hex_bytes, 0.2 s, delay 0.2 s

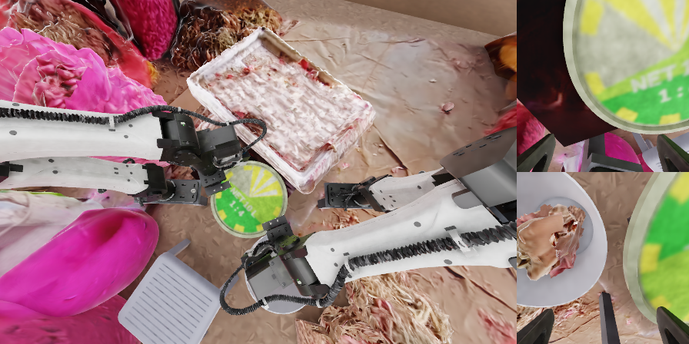R 52 548 -61, -8 99 6, -36 -9 93, 93. L -139 515 135, 3 100 -5, 38 -6 -92, 94. Camera 896, -2 96 27, 100 2 0

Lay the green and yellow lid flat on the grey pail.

7CA8F97DC7F87E883500A7F17FA7FE8027EF804000
